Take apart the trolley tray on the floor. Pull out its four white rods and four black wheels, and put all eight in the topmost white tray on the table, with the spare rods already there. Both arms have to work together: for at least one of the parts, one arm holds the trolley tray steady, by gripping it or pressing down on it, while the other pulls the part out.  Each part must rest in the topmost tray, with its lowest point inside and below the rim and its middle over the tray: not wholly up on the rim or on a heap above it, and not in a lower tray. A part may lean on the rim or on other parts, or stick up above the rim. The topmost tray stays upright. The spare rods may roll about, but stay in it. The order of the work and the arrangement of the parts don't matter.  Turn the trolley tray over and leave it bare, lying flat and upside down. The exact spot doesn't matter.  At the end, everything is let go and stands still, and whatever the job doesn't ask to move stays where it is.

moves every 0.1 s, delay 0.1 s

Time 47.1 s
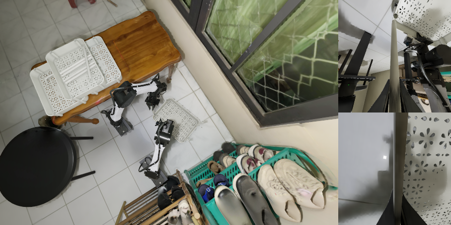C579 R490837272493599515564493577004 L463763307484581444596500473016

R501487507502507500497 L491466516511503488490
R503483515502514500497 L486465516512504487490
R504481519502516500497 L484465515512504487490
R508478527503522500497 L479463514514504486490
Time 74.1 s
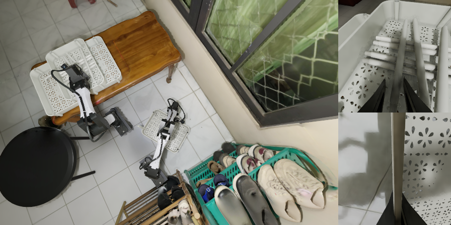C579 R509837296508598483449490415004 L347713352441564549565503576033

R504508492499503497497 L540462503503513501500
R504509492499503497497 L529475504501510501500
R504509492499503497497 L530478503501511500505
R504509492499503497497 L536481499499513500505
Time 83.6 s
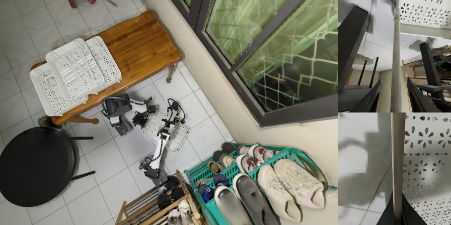C579 R509837296508598483449490415004 L435780272470575441591504459031

R504508492499503497497 L504500501501499498470
R504508492499503497497 L503500502502500498484
R504509492499503498497 L503500502502500498485
R504509492499503498497 L502500502501500498485
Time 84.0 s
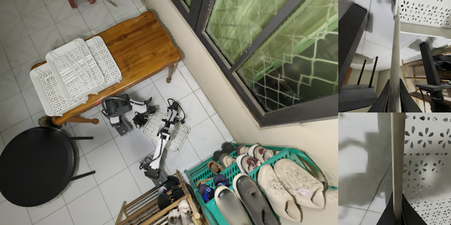C579 R509837296508598483449490415004 L436780272471575440591503460016

R504509492499503498497 L503490503
R504508492499503497497 L503480503
R504508492499503497497 L504466503
R504508492499503498497 L505458503502501497490
R504509492499503498497 L514466507503501492490
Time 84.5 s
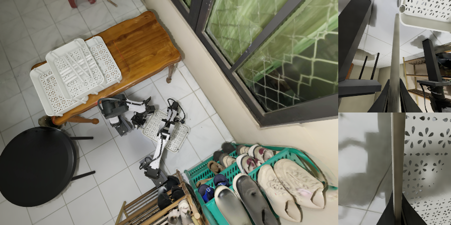C579 R509837296508598483449490415004 L433771271467572439591508460016

R503502495498502498497 L519468515506499486490
R501495498497501499497 L519466522507498483490
R501491501496500499497 L518467525508498481490
R495480509500497497497 L517472529510499480490
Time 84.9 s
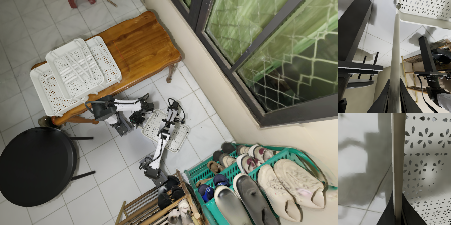C579 R509837297508598482449489415004 L436760273476577440593499463016

R490469515504494495497 L513476530511499480490
R485459521507491494497 L512477532512499480490
R480446531512487492497 L510474536514498478490
R480436543517484491497 L508470539517498477490
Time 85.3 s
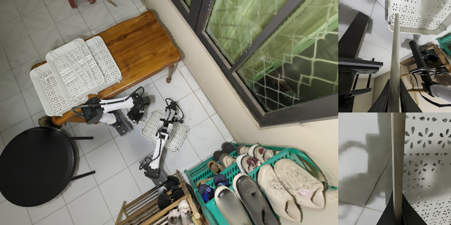C579 R504834298512598486454493411004 L437754280493584446593487467016

R484432546520483491497 L505467541520498476490
R486433544520482491497 L503466542522498477490
R490438537519482491497 L500465541523498479490
R491443531518482492497 L499464540524498480490
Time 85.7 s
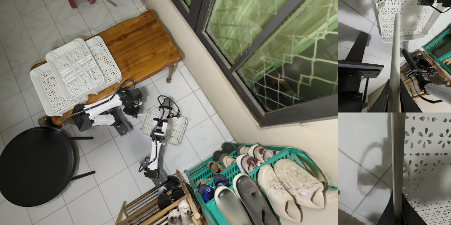C579 R497820312519598511471517406004 L437744291515591461591472470016

R493445528518482492497 L498462539525498481490
R494443529519482493497 L498459539526498482490
R493442530520481495497 L497456538527497484490
R491441530521481496497 L497453538527496484490
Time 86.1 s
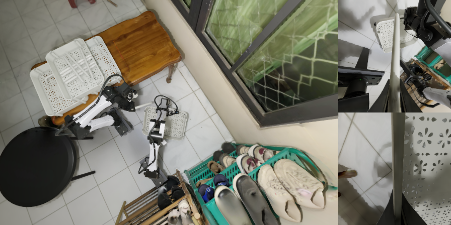C579 R495812319520592532488535407004 L436734301534592482587462468016

R489444526521481498497 L495452536526495486490
R488447523521482499497 L494453535525494488490
R490454518516485500497 L495462528521496491490
R489454516517486500497 L492463528521494493490
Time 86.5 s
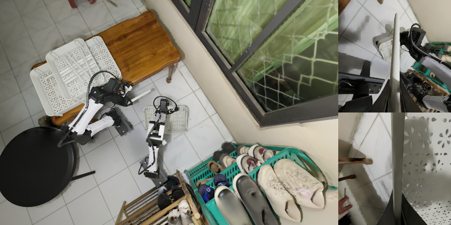C579 R491805325513585551503551414004 L435722309546589503584457467016

R487451517520485501497 L488460531522491494490
R490453516518488501497 L489464527520492495490
R488454516519487502497 L482466527521490497490
R485453513521485503497 L475467528522486499490
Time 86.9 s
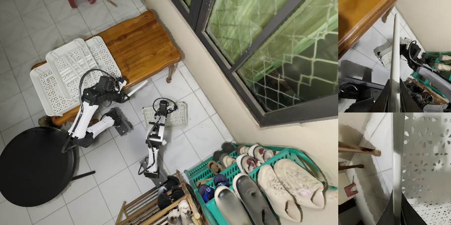C579 R487800327505577563512562423004 L431715315549585519585457470016

R481450512524483505497 L468466530524482501490
R476450510524482506497 L464467528524481503490
R472452506523481507497 L460470526522480505490
R469452504523481508497 L457471525521479507490
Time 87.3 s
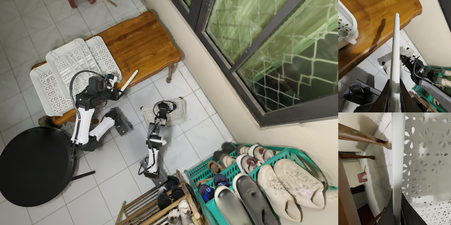C579 R482794328492562578519578440004 L422709323543579544590461481016

R465454502524480510497 L455474523519478509490
R463458500523480512497 L453474522519478510490
R472468499515485509497 L466477515515485508490
R473483495512485510497 L464479513513485509490
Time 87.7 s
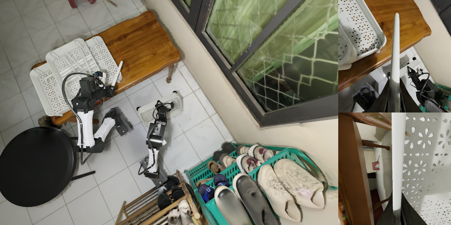C579 R474784330474541587520591463004 L410705329527575560595468498016

R471493491512485511497 L460480515513483510490
R474494492511486510497 L464480514512485510490
R474495491509486511497 L462482513510486511490
R474492492511486511497 L457484514509484512490
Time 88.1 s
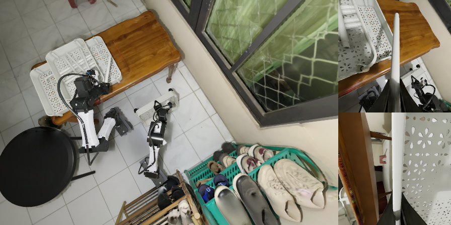C579 R468786329462529588516596475004 L401703333513572568596473510016

R476490494511486510497 L457484515508485511490
R481499496507489508497 L456488515506485511490
R486506498504492505497 L453490516504486512490
R490513498501494504497 L451491516504485512490
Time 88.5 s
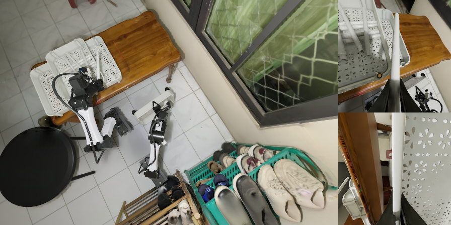C579 R464785328454517587510599487004 L389701339497569573594478525016

R492513497500495502497 L462492510503489510490
R493513496498496502497 L462493508502490510490
R493513494497497501497 L458494508502489511490
R494513493497498501497 L451496510501488511490
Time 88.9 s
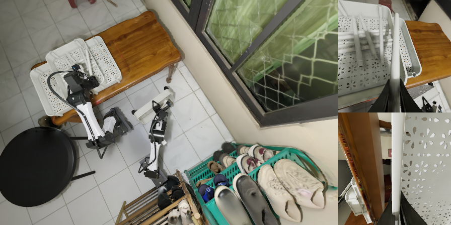C579 R464785329452514587510599489004 L377701344484567572592484535016

R494513493497498501497 L461497506500490509490
R494513493497498501497 L461499504499491509490
R494513493497498501497 L457499504500490510490
R494513493497498501497 L450500503500489511490
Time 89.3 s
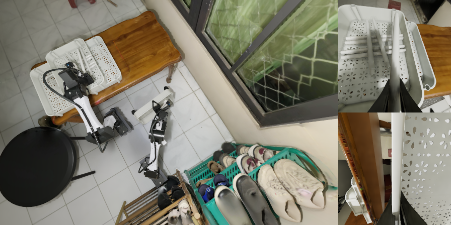C579 R464785329452514587510599489004 L365703348474568569589488545016

R494513493497498501497 L462500500499491509490
R494513493497498501497 L462503498498492508490
R494513493497498501497 L458504498498491509490
R494513493497498501497 L451507498498490509490
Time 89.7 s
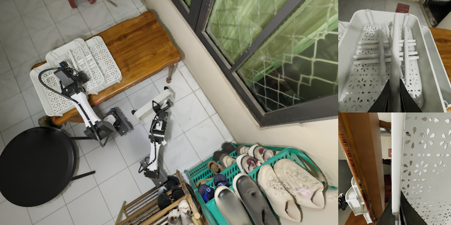C579 R464785329452514587509599489004 L354706350465567565585493552016

R494513493497498501497 L462506496497492508490
R494513493497498501497 L464508493497493508490
R494513493497498501497 L465508493498493508490
R494513493497498501497 L464510492498492507490
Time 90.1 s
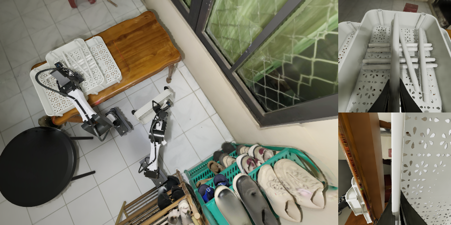C579 R464785329452514587509599490004 L343711350459567561581497558016

R494513493497498501497 L472508492497494506490
R494513493497498501497 L478506492498495506490
R494513493497498501497 L482505493499496507490
R494512493497498501497 L484506493499496506490
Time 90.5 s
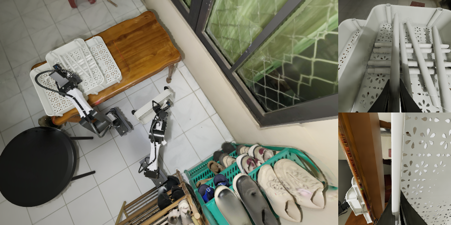C579 R464785329452513587509599490004 L338716350455568559579499561016

R494512493497498501497 L485506492499496505490
R494513493497498501497 L486502493499497505490
R494513493497498501497 L488500493500497505490
R494513493497497501497 L489500494500497505490
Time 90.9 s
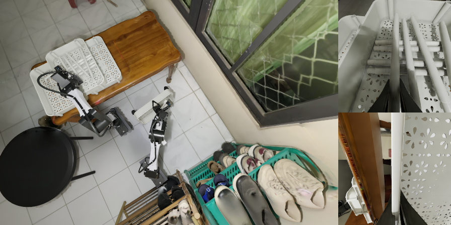C579 R464785329452513587509599490004 L337720349455568558579500562016

R494512493496498500497 L490501494500497505490
R494512493497498500497 L490501494500497505490
R494512493497498500497 L490498494500497505490
R494512493497498500497 L490495494500498505519
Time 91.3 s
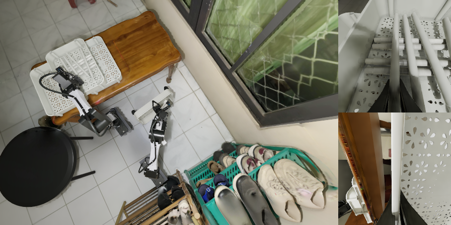C579 R464785329452513587509599490004 L337723349455568557579500562016

R494512493497498500497 L490493494500497505519
R494512493497497500497 L490493494500497505515
R494512493497498500497 L491493494500498505500
R494512493497498500497 L491493494500498505500
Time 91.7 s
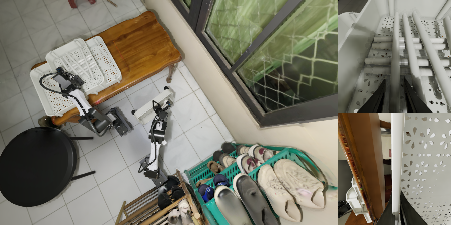C579 R464785329452513587509599490004 L337723349455568557579500562033

R494512493497497500497 L491493495500498505500
R494512493497498500497 L490492495500497505500
R494512493497498500497 L490492495500497505500
R494512493497498500497 L490492495500497505500
R494512493497498500497 L491492495500497505500
R494512493497497500497 L491492495500497505500
R494512493497498500497 L492493495500498504500
R494512493497498500497 L493493496501498504500
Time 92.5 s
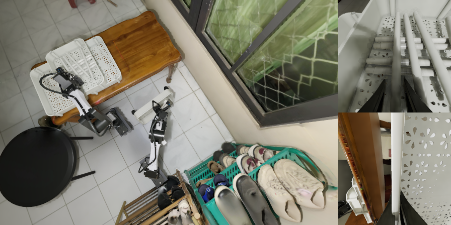C579 R464785329452513587509599490004 L336723349453568556578501563033

R494512493497498500497 L493493496501499504500
R494512493497498500497 L494493496500499503500
R494512493497497500497 L494494496500499503500
R494512493497498500497 L495494496500499503500
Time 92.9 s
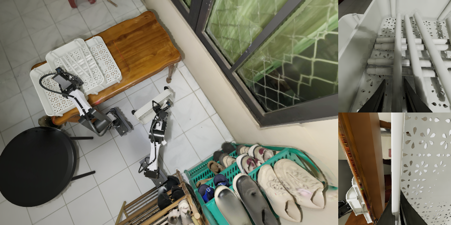C579 R464785329452513587509599490004 L336722349453568557578502563033

R494512493497498500497 L495494496500499503500
R494512493497497500497 L495494496500499503500
R494512493497497500497 L495494496500498503500
R494512494497498500497 L495494496500498503500
R494512494497498500497 L495494497
R494512493497498500497 L496494497
R494512493497498500497 L496494497
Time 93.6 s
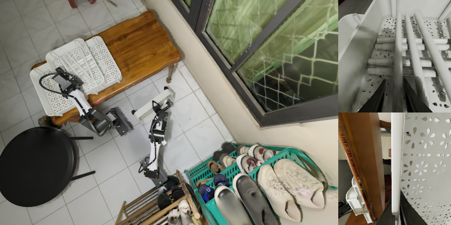C579 R464785329452513587509599490004 L335722348452568556578503563033

R494512493497498500497 L496494497
R494512493497498500497 L496494497
R494512493497498500497 L496494497
R494512493496498500497 L496494497
R494512493497497500497 L497494498
R494512493497498500497 L498494499
R494512493497498500497 L498494500
R494512493497498500497 L499494500
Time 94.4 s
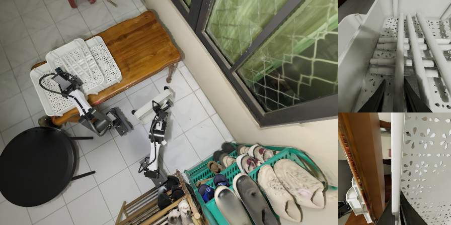C579 R464785329452513587509599490004 L335722348451568555577503564033

R494512493497498500497 L499494500
R498515498496498501514 L506481501502502502500
R501517503496499501506 L513468502501503502500
R503517506497500500500 L515457505502504503500
R509513497496502500500 L522453512504507505505
R514515487495503499500 L532460515504510504505
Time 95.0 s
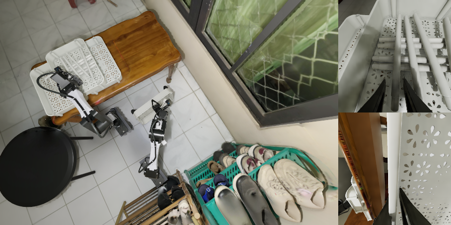C579 R462785331449511585509599492010 L339715347453569555579504562035

R520515479493503499500 L538467516503511503500
R519516480493503499500 L526474513503508503500
R522514476493503498512 L527476511503508503500
R526514471493504497512 L533478509502509502500
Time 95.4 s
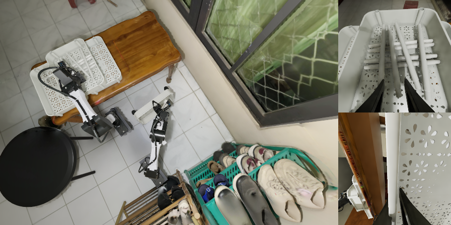C579 R465786328448513585509599490016 L349710350458568560585506553037

R530510466493503497505 L542475510503511502500
R524508474494503497500 L529475508505507503500
R526511472493503497510 L529477505504507502505
R528514468492504496510 L534480502503508501505
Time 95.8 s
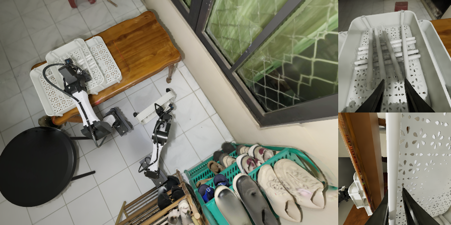C579 R470786321449516584512599488027 L360706352464568564590507543040

R532513463491503496505 L542479503503511501500
R525511472493503496500 L530479503504508502500
R525514470493504496512 L529480500504508502500
R527518467491505496512 L534483496503509501500
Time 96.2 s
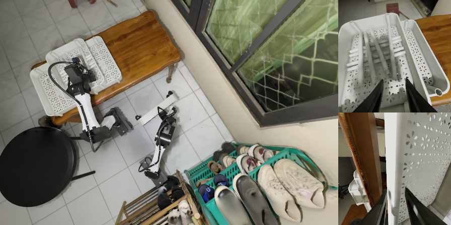C579 R477787313448521583515598485039 L371703352471568568594509532042

R531517463491505495505 L542482495503512501500
R524513472493504496500 L530482497504508501500
R523517471493504495516 L529483494504508501506
R524520468492504494516 L533486490503510500506
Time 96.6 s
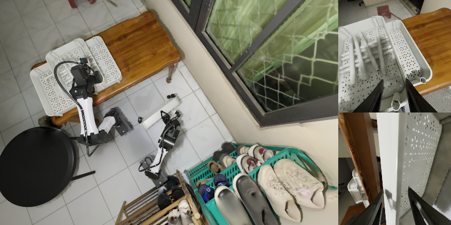C579 R484789305449526582516596479053 L383701350479568571598510519045

R529519464493504493507 L540485487503513500500
R522508472494504493515 L540485484503515500500
R514500482494503492515 L539487482502515501500
R509491491496503492508 L535489483502514501500
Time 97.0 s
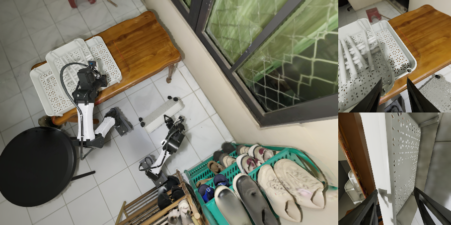C579 R491795294452535580516594469076 L396700344491568573599512501047

R510493491499501491516 L533490482502514501505
R514501487500501491516 L532492478502515500505
R514501488501500492508 L526494482501512500500
R516510486501500493500 L523496482501512500500
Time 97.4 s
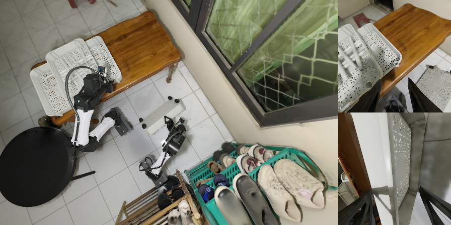C579 R493797291454541579521591465091 L407699337504568573597514482051

R516521484500500494500 L523501481499513501500
R515525485500500496500 L521501481499513501500
R512535486499500496500 L520506482498513502505
R508540487498500496500 L520511481496514503505
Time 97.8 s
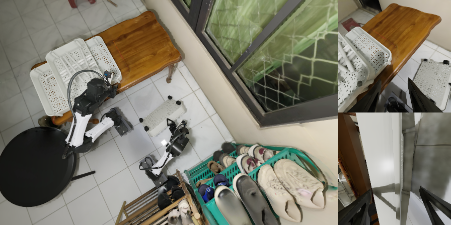C579 R498804286456542579523591464092 L414700331514569571593516466053

R506533491499499496500 L518513483496513503500
R506528497502499497500 L518520484494513504500
R508528501504499497500 L519526483492514505500
R507521502504499497500 L515523486493512505500
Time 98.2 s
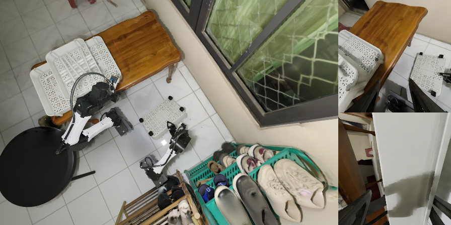C579 R498819283456546577524589461092 L420705326522574564585517451055

R505522502503499498500 L516526488492512506505
R506524504504499498500 L519532488490513507505
R506521504505499498500 L518531489489512507500
R504518503503500499500 L519535490488512507500
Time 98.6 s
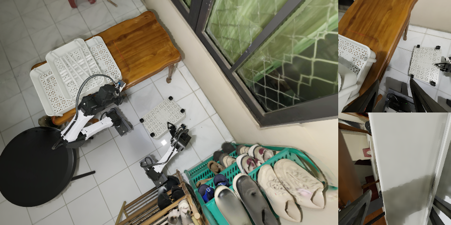C579 R498831282456547577525588460092 L424714323522580555578519441060

R505514504503500498500 L520538490487513507500
R506511505503500498500 L520538490488512507500
R508503501501499497500 L521539490488512507505
R511496498500499496500 L521540490488512506505
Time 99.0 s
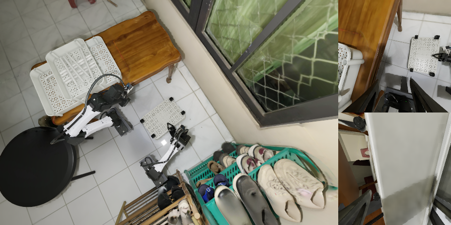C579 R498838282457549576526587459092 L429725321520588544570518431062

R513492496500499495500 L520543490487512506500
R518489496501500493500 L519545488487512506500
R520487496500500493500 L518545486487513505500
R522487494499500492500 L517544485487513505500
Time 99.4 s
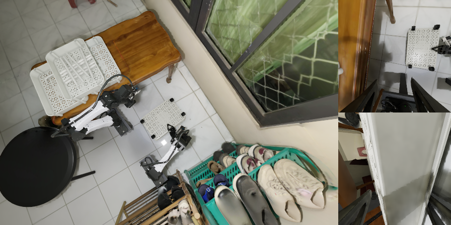C579 R498840278456552573527586456092 L435739320517593531562515423064

R521487498500500492500 L513531487490510503500
R522485498501500491500 L512531486491510503506
R522484495500500492500 L513534485492511502506
R525484493500501492500 L513543482490512504500
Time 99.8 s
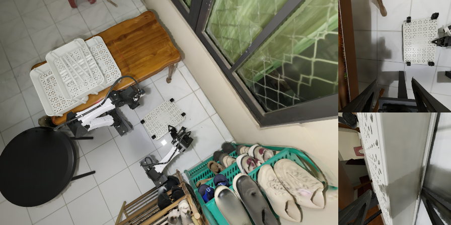C579 R501840275457556571530583453092 L439750319515596522554511417069

R522483497502501492500 L509532483491509504500
R519479498502500493500 L508531481492510503500
R517474497501499494500 L510533481493511502500
R519471497501500493500 L508538478492512503500
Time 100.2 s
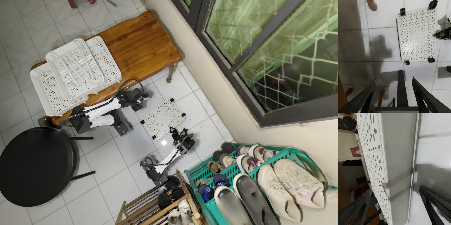C579 R504838271458559569531581450092 L442761316514598516546508412069

R520473500502500493500 L505531480492510503500
R515479502502500494500 L504525480494509502505
R512484503502500495500 L505522482495509501505
R510486503502500496500 L503521481495508502500
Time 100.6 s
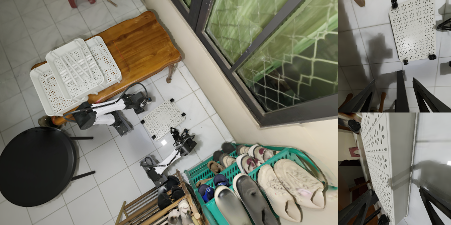C579 R506835270460561569534579450092 L443769312513599511538505408073

R509486504502500497500 L501519483495507502500
R509485504502500497500 L501515485496506501500
R509485504502500498500 L501513486496506501500
R509485504502500497500 L501512486496506501500
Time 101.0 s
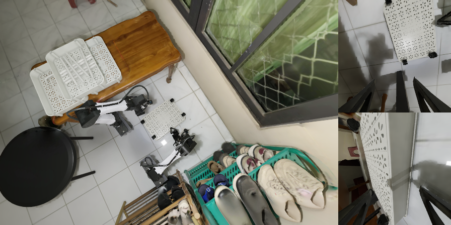C579 R506835270460561569535579450092 L444774310512599509534504406073

R510485505503501497500 L501512487496505501500
R511485505503501497500 L501512487496505501500
R510485505503501497500 L501511487496505501500
R511485505503501497500 L501509488496504501500
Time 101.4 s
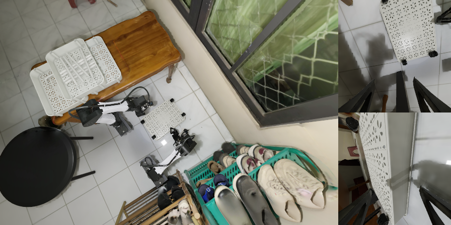C579 R506835270460561568534579449092 L444776308512599507531503405073

R511485505503501497500 L500506490497503501500
R510485505503501497500 L500505491497502501500
R511485505503501497500 L500504491497502501500
R510485505503501497500 L500504492497502501500
R510485505503501497500 L500504492497502500500
R511485505503501497500 L500504492497502500500
R511485505503501497500 L500504492497502500500
R510485505503501497500 L500504492497502500500
R510485505503501497500 L500503492497502500500
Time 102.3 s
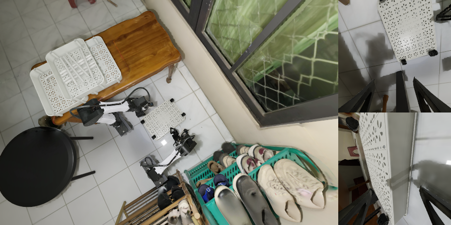C579 R506835270460561568534579449092 L444777308512599506530503405073

R511485505503501497500 L500503493498502501500
R511485505503501497500 L500502495
R510485505503501497500 L500502496
R510485505503501497500 L500501497
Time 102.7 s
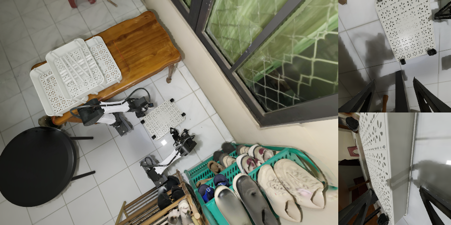C579 R506835270460561568534579449092 L444778306512599505528502404073

R510485505503501497500 L500501497
R511485505503501497500 L500501498
R511485505503501497500 L500501498
R510487505503501497500 L500501498
R508488504502500498500 L500501498
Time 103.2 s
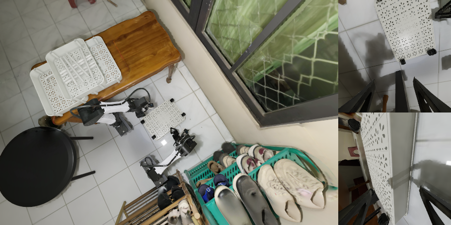C579 R506834270461561569535579450092 L444778306511599505528502404073

R508489504 L500501498
R508489504 L500501498
R508489505502500498500
R508489504502500498500
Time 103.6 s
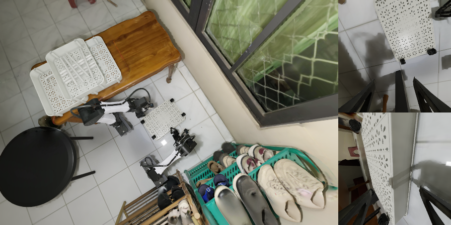C579 R506834270461561569535579450092 L444778306511599505528501404073

R508489504502501498500
R508489504502501498500
R507475504503497495500
R506460505505494491500
R508460507506494491500
R507469509508491487480
R500478505509487486480
